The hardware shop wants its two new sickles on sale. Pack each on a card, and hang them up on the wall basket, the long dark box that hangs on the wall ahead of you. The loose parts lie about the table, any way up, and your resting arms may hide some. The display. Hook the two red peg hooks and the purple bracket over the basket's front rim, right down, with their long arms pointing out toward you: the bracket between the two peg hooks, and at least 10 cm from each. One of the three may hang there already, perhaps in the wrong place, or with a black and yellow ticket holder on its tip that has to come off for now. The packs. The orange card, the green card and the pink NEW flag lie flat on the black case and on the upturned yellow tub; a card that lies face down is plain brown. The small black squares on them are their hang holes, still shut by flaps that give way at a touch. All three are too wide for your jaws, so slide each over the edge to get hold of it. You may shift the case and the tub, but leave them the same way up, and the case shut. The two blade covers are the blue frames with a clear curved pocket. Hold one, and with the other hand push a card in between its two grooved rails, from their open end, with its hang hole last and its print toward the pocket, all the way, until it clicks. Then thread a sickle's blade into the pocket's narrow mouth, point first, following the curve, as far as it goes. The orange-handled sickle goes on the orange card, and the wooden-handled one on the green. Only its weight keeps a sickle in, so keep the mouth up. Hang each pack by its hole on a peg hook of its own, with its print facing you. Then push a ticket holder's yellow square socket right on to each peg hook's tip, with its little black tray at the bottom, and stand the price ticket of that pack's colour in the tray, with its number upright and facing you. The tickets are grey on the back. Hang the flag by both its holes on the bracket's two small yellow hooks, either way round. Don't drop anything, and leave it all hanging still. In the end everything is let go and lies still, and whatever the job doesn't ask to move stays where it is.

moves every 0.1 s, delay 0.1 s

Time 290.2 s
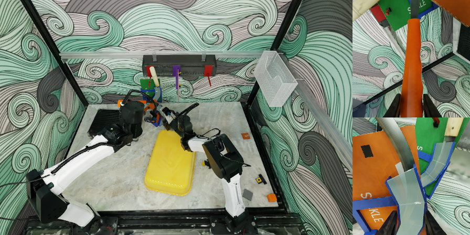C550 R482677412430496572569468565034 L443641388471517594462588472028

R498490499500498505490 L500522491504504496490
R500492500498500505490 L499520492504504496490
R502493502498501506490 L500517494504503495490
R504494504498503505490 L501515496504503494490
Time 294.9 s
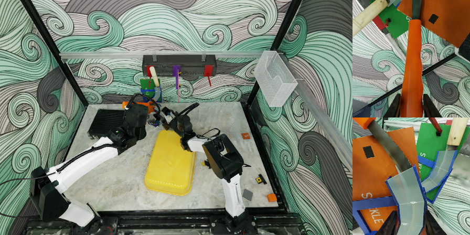C550 R481675411429493570569472567034 L449643390472518594455584470028

R498497499 L509502505492500511490
R496497497503499498490 L507504503492500511490
R495496497503499498490 L507505503492500511490
R495495497503499499490 L507506504492500511490
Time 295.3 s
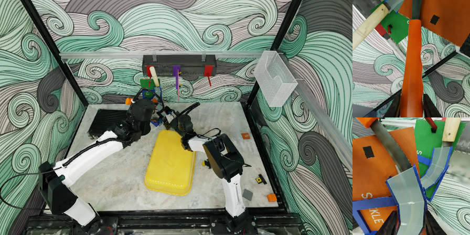C550 R482675412430494571569472566034 L451642392471521594450580467028

R496495497 L506506503493500509490
R497495498 L505509503494500508490
R497494498 L505511503494500507490
R498494498 L506512503494500507490
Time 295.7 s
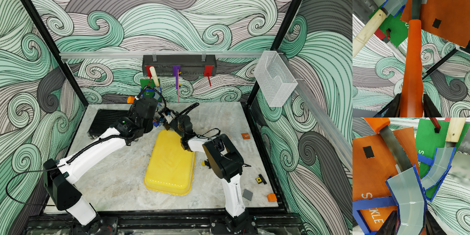C550 R481676411429494571569470566034 L452642393470523593445576464028

R499494499 L505512502495500506490
R499493499 L504511501496500505490
R499493499 L503511501496501505490
R499493499 L503511501496501505490
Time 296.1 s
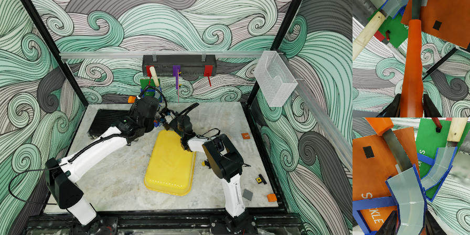C550 R481676411429495570568470566034 L453642393470524592444574463028

R500493499 L503511501496501505490
R501494500 L503511501496500504490
R502495501 L503510501497500503490
R505497503 L502506500
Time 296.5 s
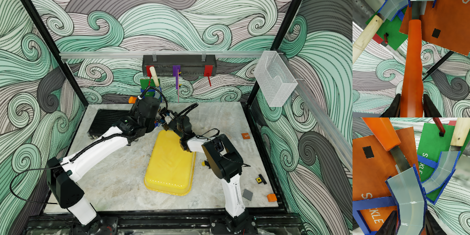C550 R479675410428493569567470568034 L453645393469525592442571461028

R506498504
R506498504
R505498504 L501499503498501503490
R504498503 L503496506497501504490
R503498502 L505497508495502506490
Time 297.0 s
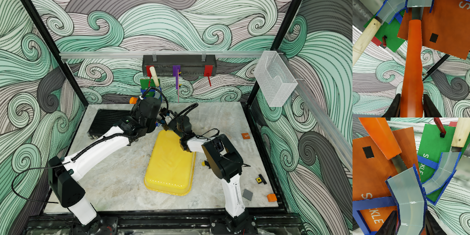C550 R479675410428493569567470568034 L454644394469526592441570460028

R502498502 L506499508495502507490
R502498501 L503501505496501506490
R501498501 L500504503497501505490
L499508501497501504490
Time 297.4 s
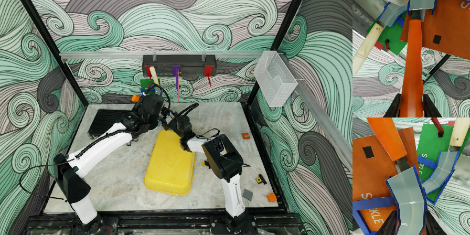C550 R480675410428493569568471568034 L455643395469527591438567459028

L498508501497501504490
L499508501497500503490
L499508501497500503490
L499508501498500503490
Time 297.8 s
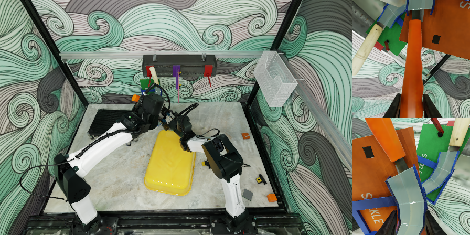C550 R480675410428493569568471567034 L455644395469527591437566459028

L499507501498500503490
L499507501498500502490
L499506501
L499506501
R500498500 L499506501
R500497500 L500505500
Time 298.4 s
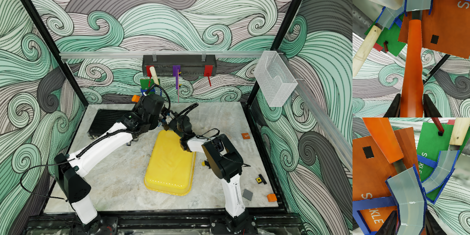C550 R480675410428494569568470567034 L455644395469528591437565458028

R500497500 L500504500
R500496500 L500502500
R500495499 L500502500
R500495500 L501502500
R500496500 L501502500
R500496500
R500496500
R500496500 L499499499
R500496500 L498497499
R500496500 L498497499500500501525
R500496500 L499497499500500501525
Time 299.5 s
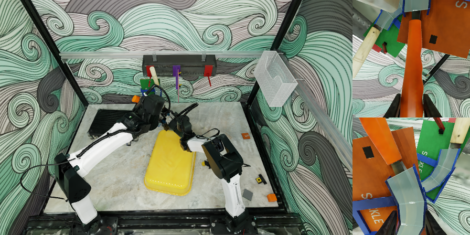C550 R480676410428494570568470567034 L455645395469528591436564458029

R500496500 L499496499500500500522
R501508500497500499490 L499488499504500497500
R500521500493500497490 L497479499506499494500
R500526501492500496490 L497476499508499493500
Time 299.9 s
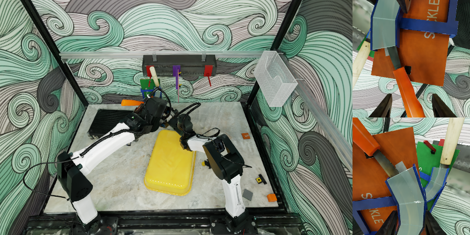C550 R480668410429485569569469565034 L455651395469533589431556455051

R500526501492500496490 L497475499508498492500
R500524501493500496490 L497475499508498493500
R500521500494500497490 L503473482507499493500
R500517500496500497490 L509471465506499494500
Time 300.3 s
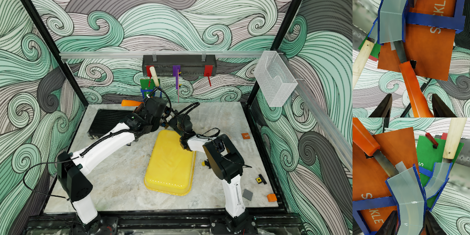C550 R480671410428490569569470566034 L456648395469531590433559456051

R500513500497500498490 L499481462506495486500
R500510501 L487494466505492479500
R500506501 L469510478504488472500
R500503501 L462524486503486468500
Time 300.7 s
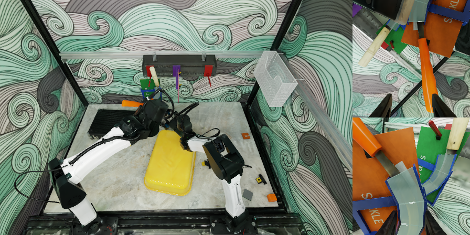C550 R480673410428493569568471567034 L457642384473530592447575460051

R517491485499507501490 L462531490502487464500
R534480469498513503490 L466532492503488462500
R550468454499518505490 L470531492504489460500
R556444451504521509490 L472528492505489458500
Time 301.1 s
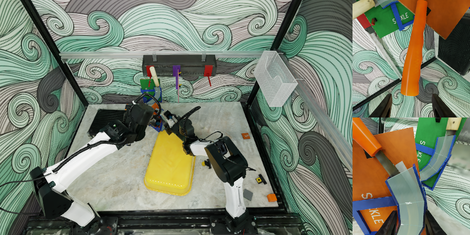C550 R489679402435502576573474563034 L445650381471536589481589458051

R560444452506522512490 L474526494506490457500
R564462455504523512490 L475525494506490456500
R572482473501525514490 L476525495507490456500
R578490490499526516490 L477525495507490456500
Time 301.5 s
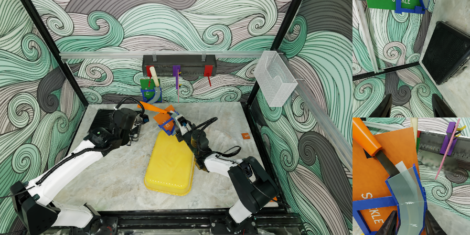C550 R505668387449495586585478549034 L436655379474540588517591463051

R578489516500525519490 L478526496507491457500
R577485533502523522490 L478525496506491457500
R572484540505519523490 L479524497507492457500
R566488542506515522490 L480523497507492456500
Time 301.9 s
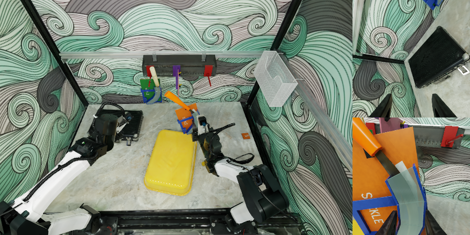C550 R534672393478495597598495521034 L425661376480543588560576476051

R558484542507512520490 L481524497507493456500
R550477540509508519490 L482523497507493457500
R527468540511503514490 L483522497507493457500
R508465540510499509490 L483522497507494457500
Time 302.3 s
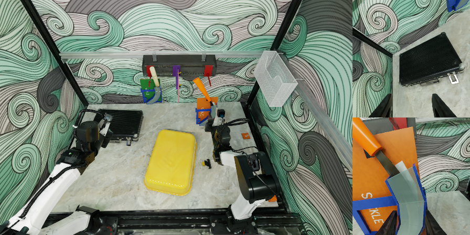C550 R554674406496493600599511504034 L415666374485543589588547492051

R495470527508497505490 L483521497508494457500
R492477513506496502490 L482521497508495457500
R494487504504497501490 L494514500506499468500
R494490503503498501490 L505506502504502480500
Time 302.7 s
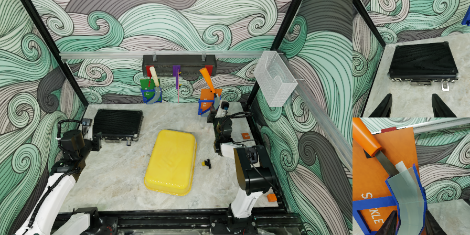C550 R554669413496488599599514506034 L404671373489541590599511507051

R494490502503498501490 L513501504503505489500
R495490502503498501490 L511502503502504494500
R496490502503498501490 L508504502501503496500
R497491502 L506506501500503497500
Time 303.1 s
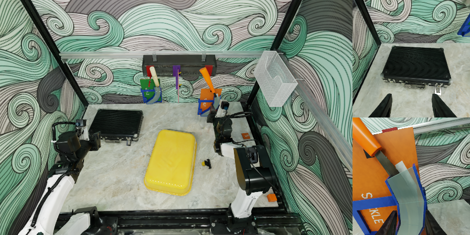C550 R554668413495487599599515507034 L406669373494538592600503505051

R498493501 L505506500499502498500
R499496501 L503505500
R499498500 L501503500
L500503500
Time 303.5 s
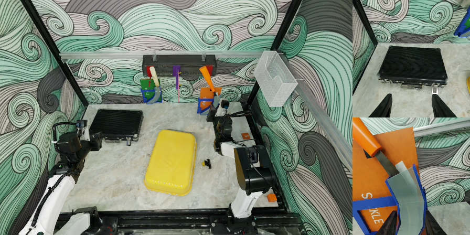C550 R553667413494486599599515508034 L407670373496538592600501504051

L500502500
hold
hold
hold
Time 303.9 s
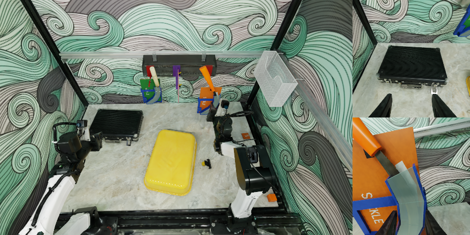C550 R553667413494485599598515508034 L407670373497539592600501503051

hold
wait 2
R498501499500500508490
R495501498500500516490
R495501497499500522490
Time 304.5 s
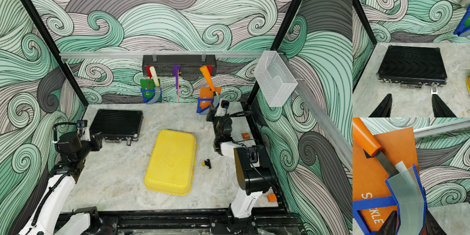C550 R552666413493485599597520510034 L407671373497539592600501503051

R497501496499500526490
R501501496499501527490
R502501495499502528490
R501501495499502529490
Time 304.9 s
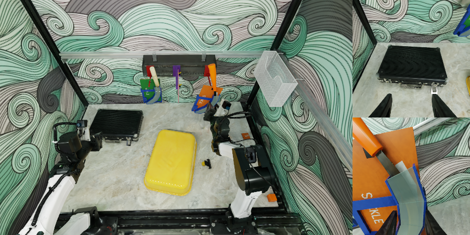C550 R549667413496484599589544511034 L407671373497539592600501503051

R501501494499502529490
R504501494499502521490
R505500495499502513490
R506500495499503506490
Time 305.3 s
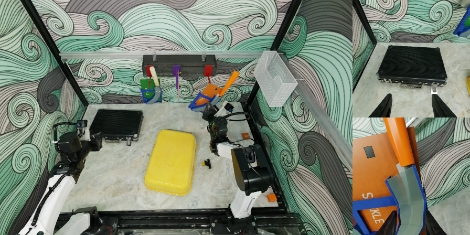C550 R548668413499484599577563511034 L407671373497539592600501503051

R505500495499503503490
R505500495
R504500495
R504500495
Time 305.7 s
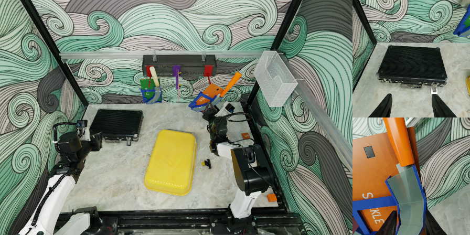C550 R548668413501484599575565509034 L407671373497539592600501503051

R503500496
R501499497
hold
hold
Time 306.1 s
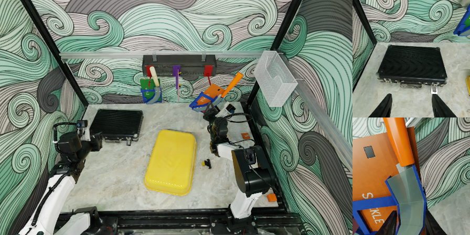C550 R549667411503484599575566509034 L407671373497539592600501503051

R500502500
hold
hold
hold
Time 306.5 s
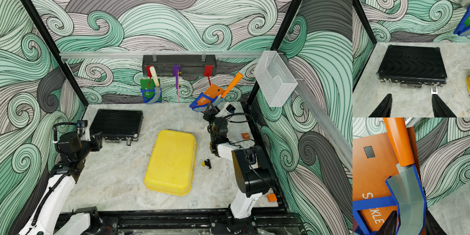C550 R549668411503485599575566508034 L407671373497539592600501503051

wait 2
R503499501501500491490
R506499502500500483490
R507499503500500477490
R507499504501500474490
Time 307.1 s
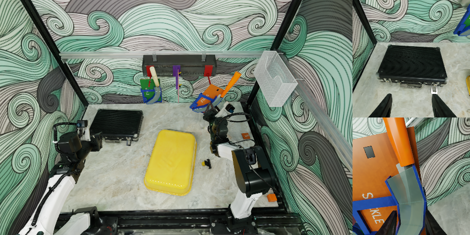C550 R549668411502485599581559507034 L407671373497539592600501503051

R507499504501500472490
R506500505501500472490
R505500505501499471490
R505500506501499471490
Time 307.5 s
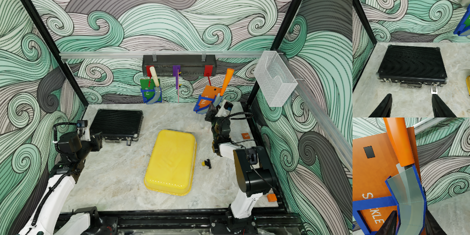C550 R553667412498485599594533507034 L407671373497539592600501503051

R503500506501499479490
R501500505501499487490
R500500505501499494490
R500501505501499497490
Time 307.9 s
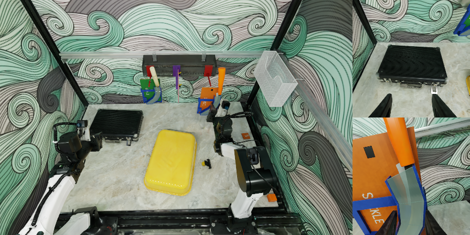C550 R553666412495486599598516507034 L407671373497539592600501503051

R501501505
R501501505
R501500505
R501500505
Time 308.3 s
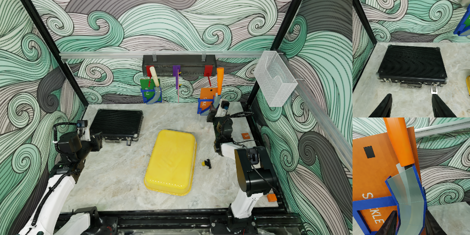C550 R554667413494486599599515508034 L407671373497539592600501503051

R500499503
R500498501
R500498500
hold
